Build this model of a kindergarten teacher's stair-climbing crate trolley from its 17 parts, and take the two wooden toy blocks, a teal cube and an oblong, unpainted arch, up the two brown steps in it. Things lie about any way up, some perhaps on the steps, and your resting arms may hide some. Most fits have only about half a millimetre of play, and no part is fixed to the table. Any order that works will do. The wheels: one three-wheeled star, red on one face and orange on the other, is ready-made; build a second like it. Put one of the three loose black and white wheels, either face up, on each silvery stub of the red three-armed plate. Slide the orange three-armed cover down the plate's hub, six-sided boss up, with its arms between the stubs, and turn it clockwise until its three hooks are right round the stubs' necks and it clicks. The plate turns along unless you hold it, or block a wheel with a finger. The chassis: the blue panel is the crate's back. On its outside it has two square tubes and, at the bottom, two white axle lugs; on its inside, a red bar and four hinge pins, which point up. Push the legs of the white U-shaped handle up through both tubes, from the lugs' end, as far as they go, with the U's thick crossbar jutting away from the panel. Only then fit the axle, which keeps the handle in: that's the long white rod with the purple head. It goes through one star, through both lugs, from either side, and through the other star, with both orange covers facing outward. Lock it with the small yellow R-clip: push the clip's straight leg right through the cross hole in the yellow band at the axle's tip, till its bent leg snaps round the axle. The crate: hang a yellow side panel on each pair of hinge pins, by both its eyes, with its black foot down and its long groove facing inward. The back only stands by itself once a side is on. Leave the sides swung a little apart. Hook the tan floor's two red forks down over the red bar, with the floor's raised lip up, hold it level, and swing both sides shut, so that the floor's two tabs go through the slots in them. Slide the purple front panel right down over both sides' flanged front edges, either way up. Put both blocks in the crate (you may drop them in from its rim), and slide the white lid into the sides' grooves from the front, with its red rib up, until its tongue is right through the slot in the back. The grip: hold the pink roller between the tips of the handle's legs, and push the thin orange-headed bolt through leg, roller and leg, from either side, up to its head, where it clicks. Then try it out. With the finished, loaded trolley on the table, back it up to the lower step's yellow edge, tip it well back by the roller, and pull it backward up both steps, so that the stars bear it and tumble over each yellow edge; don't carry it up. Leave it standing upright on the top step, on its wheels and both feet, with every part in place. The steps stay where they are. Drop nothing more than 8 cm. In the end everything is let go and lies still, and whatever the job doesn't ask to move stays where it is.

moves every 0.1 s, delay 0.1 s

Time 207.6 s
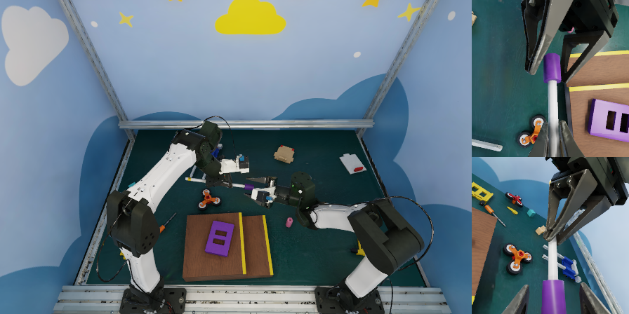C551 R503681363406512533517434573052 L491677363550587499500499400010

hold
R500500500501500499470
R500500500501500499470
R500500500501500500484
hold
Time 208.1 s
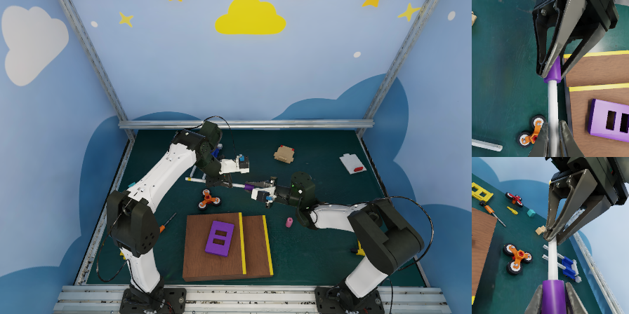C551 R503681363406512533517434573024 L491677363550587499500499400010

hold
hold
R500500500500500499476
R500500500500500500476
R500500500500500500481
R500500500500500500481
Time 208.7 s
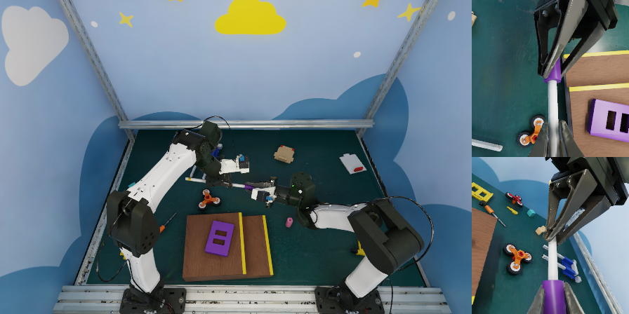C551 R503681363406512533517434573020 L491677363550587499500499400010

R500500500500500500481
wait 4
L500499500500500500522
L500499500500500500522
L500499500500500500517
hold
hold
hold
L498497500
L497495500
L495491500
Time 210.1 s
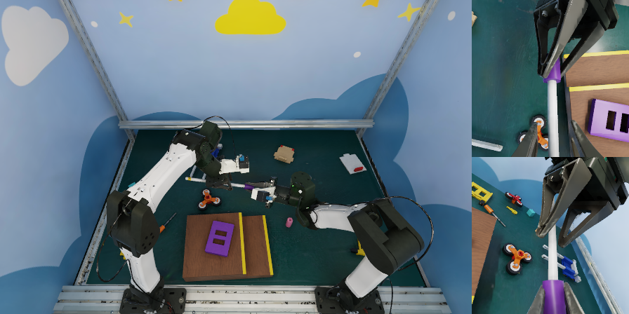C551 R503681363407512533517434573020 L490676363550587499500499400031

L493488499
L490485497
L489484496
L491489495
L495495494497501501500
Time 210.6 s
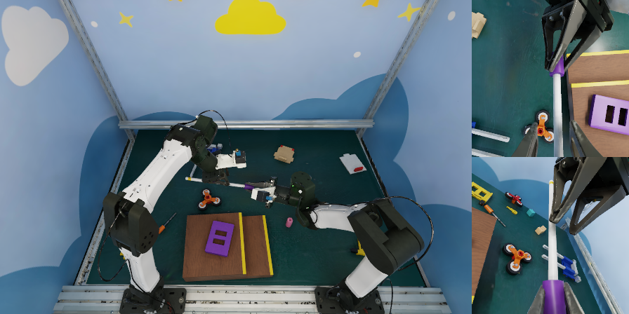C551 R503681363407512533517434573020 L488671364550586502501502400031

L498501493496501501500
L499502494497501501500
L500501496
L500501496
L500501497
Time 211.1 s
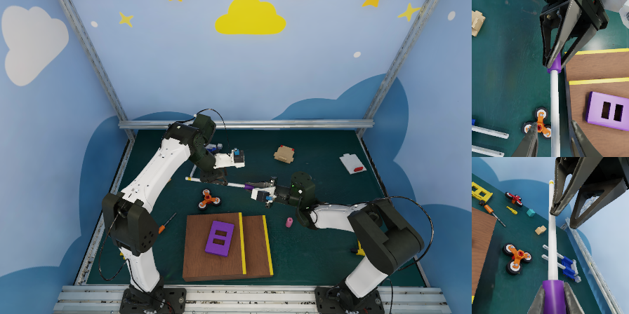C551 R503681363407512533517434573020 L487670363550587500501500400031

L501500498
hold
hold
hold
hold
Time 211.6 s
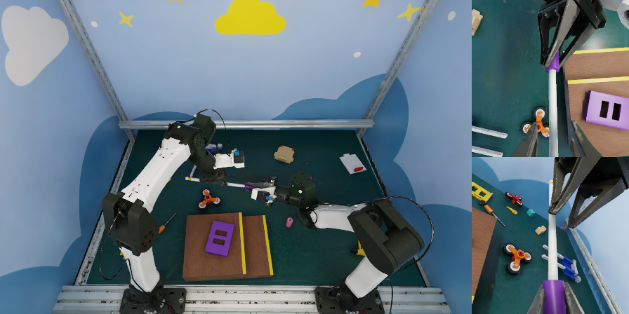C551 R503681363407512533517434573020 L487670363549587499500499400031

R509501499
R519502498499501500490
R525507498495502500490
R529511497492502500490
R514518502486503500490 L500500501
R499527507480503500490 L499500501
R489537512476505499490
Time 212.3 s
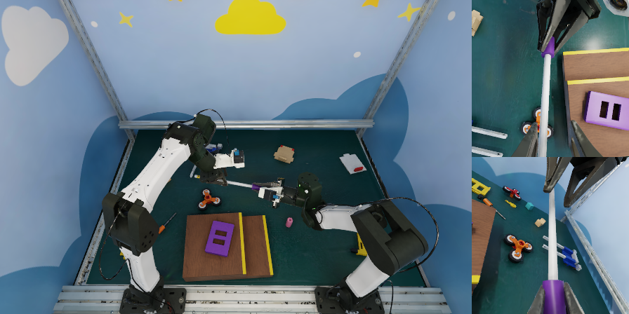C551 R509684365408515537520439576020 L487670363549587499500499400031

R484543517474507498490
R487531514480507499490
R492526519483509499490 L491488501501499500500
R496527525483512499490 L483476503
R498521521487510500490 L484477503
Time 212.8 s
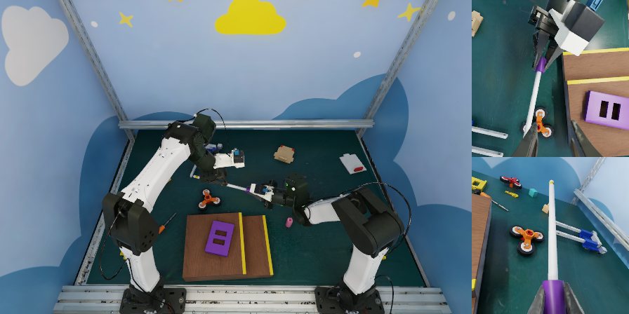C551 R505698371411526538525459588020 L486669363550587500500500400031

R516501522496509500490 L474473502503497500500
R533478524506509501490 L467472499504496501500
R546459527515509501490 L453466503509492502500
R554446527521509500490 L444460507514489502500
R547449515521506499490 L443470505512488505500
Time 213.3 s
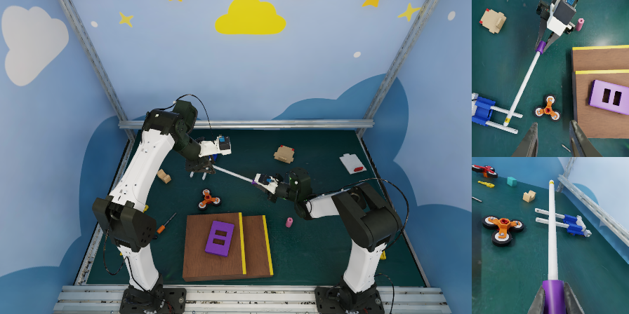C551 R516694383418524552539457581020 L473656368550586511509508401031

R539461504518503497490 L446478504511488507500
R534473499514501496490 L449488505509488509500
R523485496509500497490 L464494503506492508500
R522485496508500497490 L462500504504491509500
R522484494509501497490 L459504504502490510500
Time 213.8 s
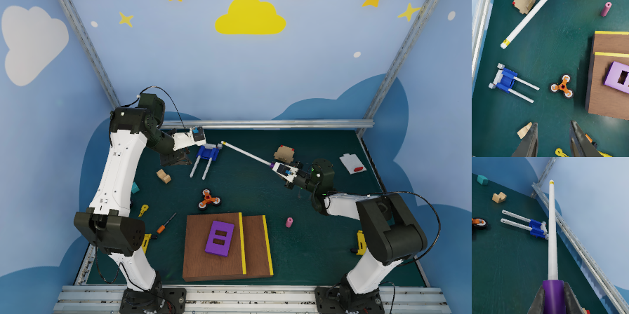C551 R528681387422516561542441569020 L457651371544586525521517404031

R528480495510502496490 L450506506502488511500
R522484495508501497490 L460505503502490509500
R512491494505500498490 L461507501500491510500
R504499492 L460509501499491510500
R502502492 L451510502499488511500
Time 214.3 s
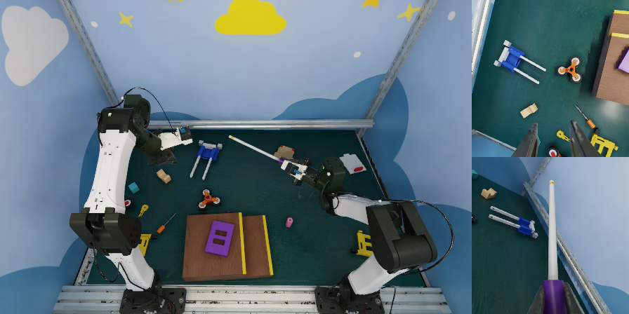C551 R535676387425512565543434562020 L443654374535589529530519407031

R502501493 L461509501499490510500
R502501493 L461513500497491510500
R502499494 L459516500496491510500
R502498497 L451519500495489511500
R502499499 L460518500495491510500
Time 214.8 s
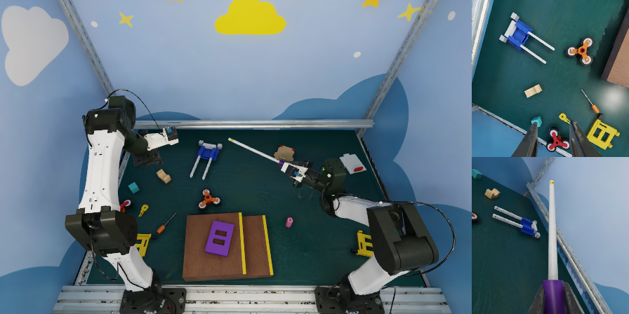C551 R535676386424512564542434562020 L429656374524592531540520410031

R502501500 L462520499494491510500
R501502500 L460522498494491510500
L451524497493489510500
L460520498495491509500
L461521498494492509500
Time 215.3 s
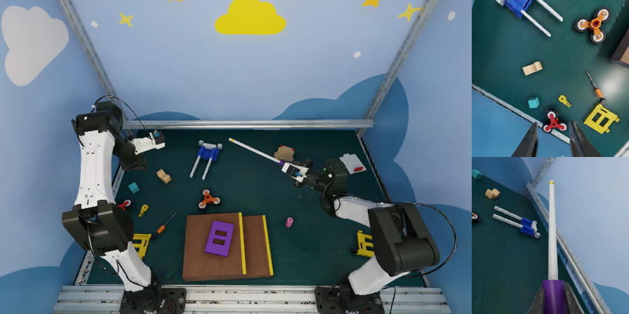C551 R535676385424512564542434563020 L416663374514596526548516414031

L461523496494493509500
L454527495492491509500
L462523496494492508500
L465526495493493507500
L466528494493494507500
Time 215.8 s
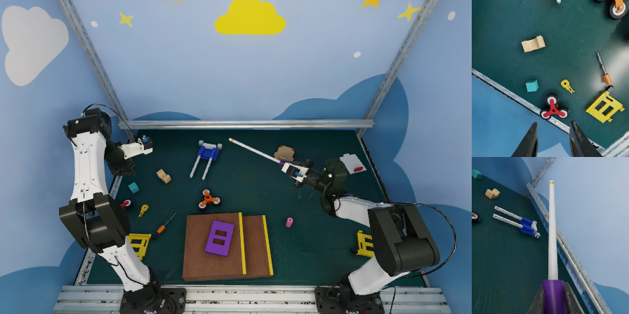C551 R535676385424513564542434563020 L405669373508598520554513417031

L460533491491492507500
L466527493492494506500
L469530493492495506500
L471532492492495506500
L469539489490494505500
